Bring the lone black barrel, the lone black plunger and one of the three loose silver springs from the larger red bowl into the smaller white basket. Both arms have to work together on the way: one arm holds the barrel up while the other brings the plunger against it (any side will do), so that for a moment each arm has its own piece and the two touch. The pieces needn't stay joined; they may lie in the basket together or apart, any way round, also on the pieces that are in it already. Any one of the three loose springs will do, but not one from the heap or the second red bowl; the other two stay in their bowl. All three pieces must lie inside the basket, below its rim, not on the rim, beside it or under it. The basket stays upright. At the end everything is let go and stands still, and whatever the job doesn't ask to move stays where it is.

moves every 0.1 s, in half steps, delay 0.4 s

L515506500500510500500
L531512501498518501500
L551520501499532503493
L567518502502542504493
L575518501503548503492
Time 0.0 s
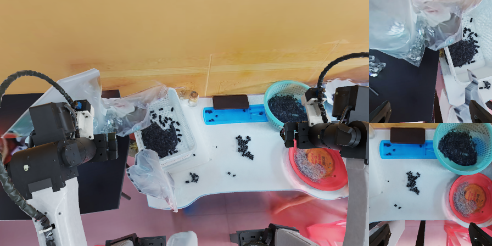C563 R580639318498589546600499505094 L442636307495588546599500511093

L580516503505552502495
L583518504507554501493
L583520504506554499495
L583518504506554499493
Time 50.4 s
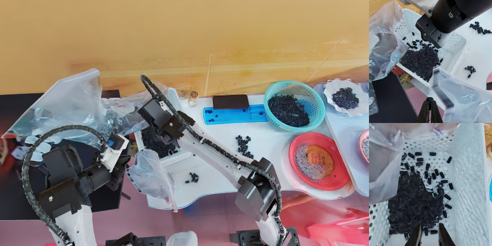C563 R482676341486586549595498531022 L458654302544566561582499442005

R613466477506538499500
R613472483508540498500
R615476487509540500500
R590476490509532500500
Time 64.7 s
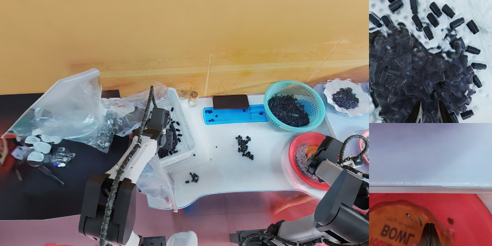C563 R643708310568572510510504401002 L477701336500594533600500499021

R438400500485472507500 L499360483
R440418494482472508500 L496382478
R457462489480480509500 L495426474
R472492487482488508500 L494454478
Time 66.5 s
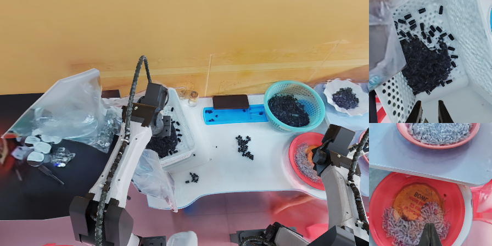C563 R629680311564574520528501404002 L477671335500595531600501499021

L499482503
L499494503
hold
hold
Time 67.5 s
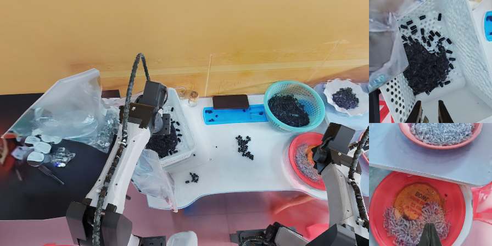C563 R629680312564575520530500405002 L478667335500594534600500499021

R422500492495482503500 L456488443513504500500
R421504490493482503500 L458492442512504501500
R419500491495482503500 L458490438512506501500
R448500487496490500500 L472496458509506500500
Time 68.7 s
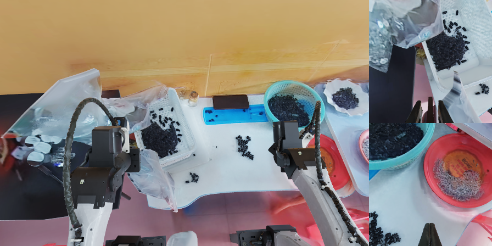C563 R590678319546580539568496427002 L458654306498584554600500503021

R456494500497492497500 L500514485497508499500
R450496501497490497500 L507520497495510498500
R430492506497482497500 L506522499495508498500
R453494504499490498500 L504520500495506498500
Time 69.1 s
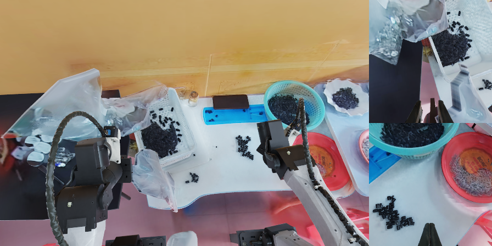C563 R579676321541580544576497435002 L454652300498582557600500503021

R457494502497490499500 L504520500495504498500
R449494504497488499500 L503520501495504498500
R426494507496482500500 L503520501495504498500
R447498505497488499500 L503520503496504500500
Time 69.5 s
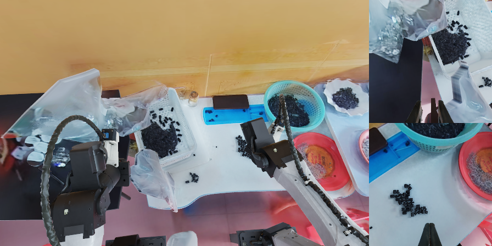C563 R567675322535582546583496445002 L454652299499582557600500501021

R451498503496488502500 L503518503496504500500
R444498504495486503500 L503520501496504500500
R423494509495480503500 L501518502
R443500504496486502500 L501518502
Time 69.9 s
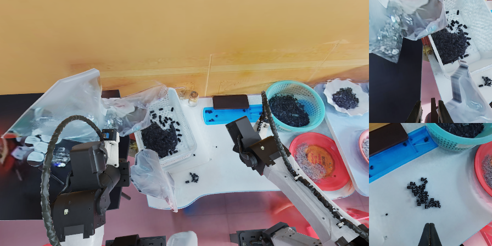C563 R557674324530582549589495454002 L454652299499582557600500501021

R446502503494484501500 L501518502
R442500503494482501500 L501518502
R421496510494476501500 L501518502
R443500504494482501500 L501518502
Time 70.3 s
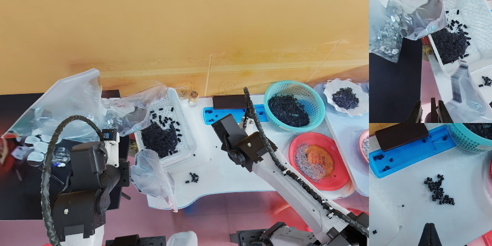C563 R546673326524583550593495464002 L454652299499582557600500501021

R446502503494482501500 L501518502
R442500503493480499500 L502514504
R420498508493474499500 L502512504
R443502504493480499500 L502510504
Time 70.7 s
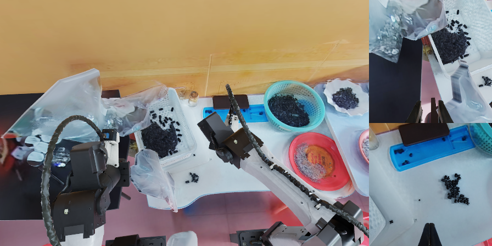C563 R535672328517584551596496474002 L454652299499582557600500501021

R446504503493480499500 L502510504
R442502503493478499500 L502510504
R420498508494472501500 L502510504
R440502503493480499500 L502510504
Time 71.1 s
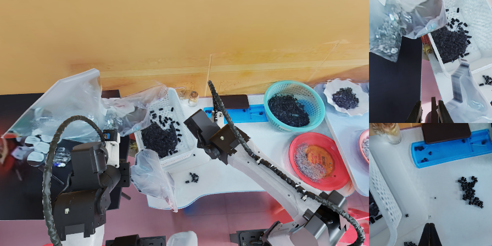C563 R523671329511585551599497485002 L454653299499583556600501500021

R444504504493480499500 L502510504
R440504503492478497500 L503506505
R422502507493472499500 L501504506
R444506502493478499500 L501500506
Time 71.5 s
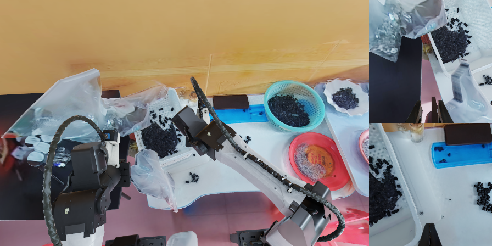C563 R512670331503586550600498497002 L454653298500583556600501500021

R445508499492478497500 L500500504
R440508503492476497500 L500500504
R422504507493472499500 L500500504
R422528503490472498500 L500500504
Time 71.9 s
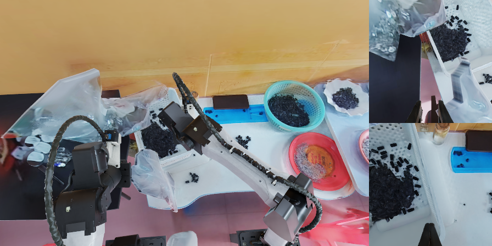C563 R501669333497587549600499508002 L454654298500584555600500499021

R429548499489472496500 L500500504
R455548499491480495500 L500500504
R472564497494486496500 L500498504
R482572499497492499500 L500498504
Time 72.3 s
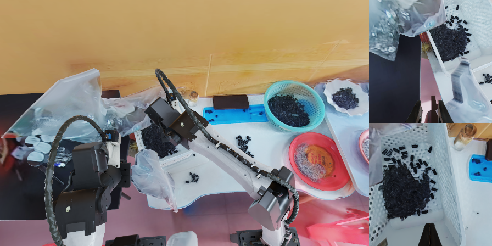C563 R489668335490588547598500520002 L454655298500584555600500499021

R484576503 L500498504
R486584502
R485578507503498505500
R489578505
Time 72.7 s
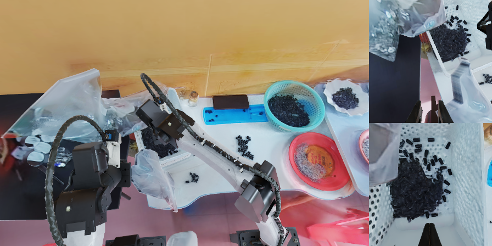C563 R483676335488590542595499530002 L454655299500583555600500499021

R490562507
R488550508503498505500
R490544507
R494544505
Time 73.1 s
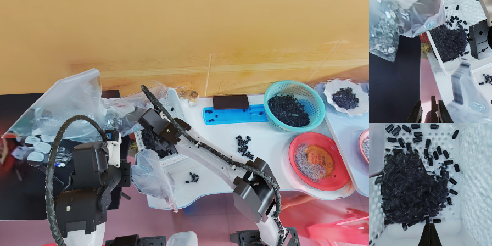C563 R482687334488591540595498531002 L454655299500583555600500499021

R497544503
R499542503
R502538499
R502538499
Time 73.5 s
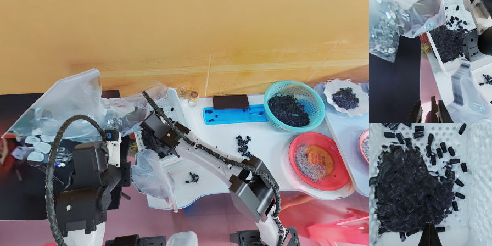C563 R481693335486590541595500532002 L454655299500583555600500499021

R502538499
R502538499
R504534498
R504528498
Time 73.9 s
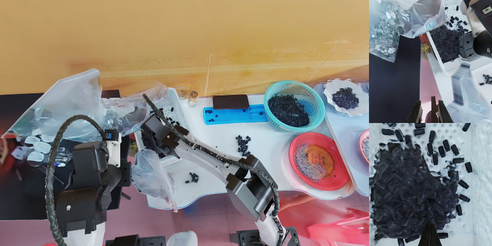C563 R481696335485590542595500532002 L454655299500583555600500499021

R504524498
R505522497
R505524497
R505524497
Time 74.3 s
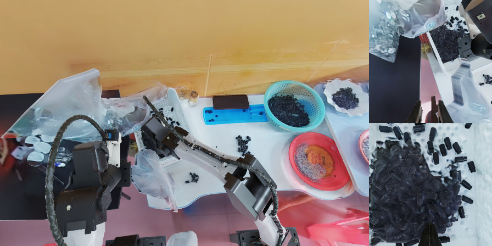C563 R480698335485590542595501532002 L454655299500583555600500499021

R505524497
R507524497
R506524495
R507524497
R505524497
R505522497
R505522497
R505522497
R505522497
R505522497
R505522497
R505520497
R504514498
R502506499
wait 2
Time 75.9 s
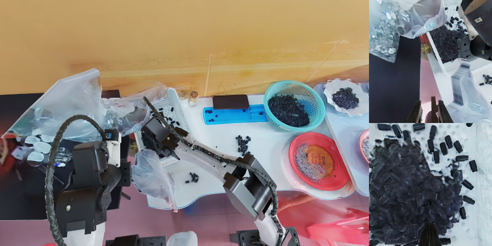C563 R481700335485590542595501532002 L454654299500583555600500499021

hold
R503498501500502500515
R501498502500502500515
R501498502500502500509
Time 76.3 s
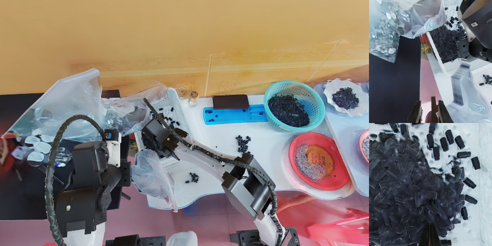C563 R481701335486590541595500532002 L454654299500583555600500499021

hold
hold
hold
R502468499
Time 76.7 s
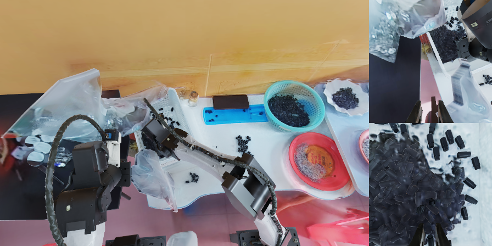C563 R481701335486590541595500532016 L454654299500583555600500499021

R504436498
R507392497
R510356493
R522336481
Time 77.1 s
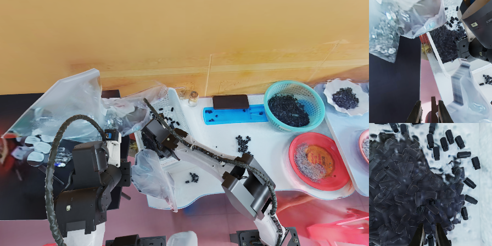C563 R481701335486590541595500532016 L454654299500583555600500499021

R535326471
R537368470
R541388466
R544406462
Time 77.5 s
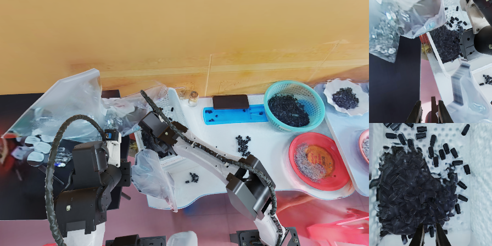C563 R480690336486590541595500532016 L454654299500583555600500499021

R534426469
R525436478
R520454482
R516460486
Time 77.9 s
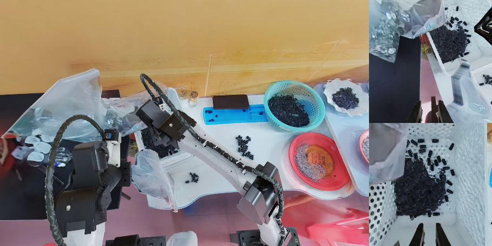C563 R482672333485590541595500532016 L454654299500583555600500499021

R510460489504500505500
R508458490505500506500
R507458492505500506500
R507458492505500506500
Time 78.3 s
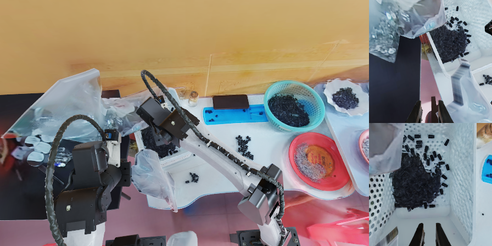C563 R485669331488591539595499532016 L454654299500583555600500499021

R507460492505500506500
R507460490505500506500
R507460492505500506500
R507460492505500506500
R507460492505500506500
R507460492505500506500
R507460492505500506500
R507464492504500505500
R506478493
R503496497
R499506498
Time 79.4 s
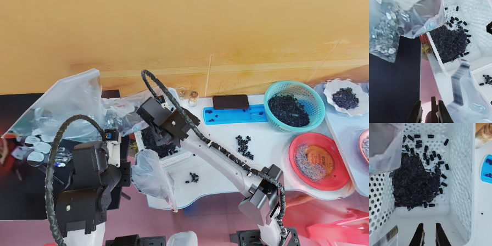C563 R485667331487591540595499532016 L454654299500583555600500499021

R499506498
R497504499
R497504499
R497504499
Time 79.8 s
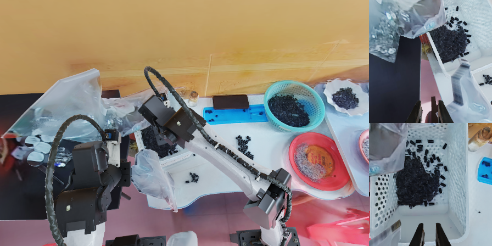C563 R486663330485590541595501532016 L454654299500583555600500499021

R497504499
R497504499
R498504501
R498504501
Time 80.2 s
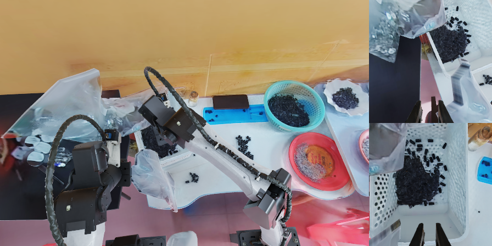C563 R486663330485590541595500532016 L454654299500583555600500499021

R498504501
R498504501
R498504501
R498504501
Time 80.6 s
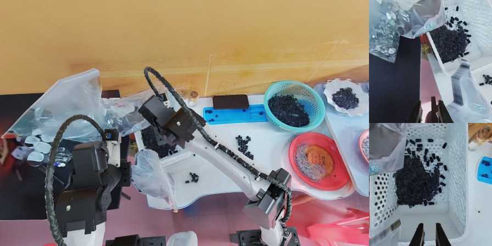C563 R486663330486590541595500533016 L454654299500583555600500499021

R498504501
R498504501
R498504501
R498504501
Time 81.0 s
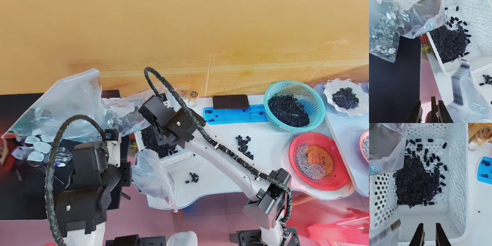C563 R486663330486590541595500533016 L454654299500583555600500499021

done
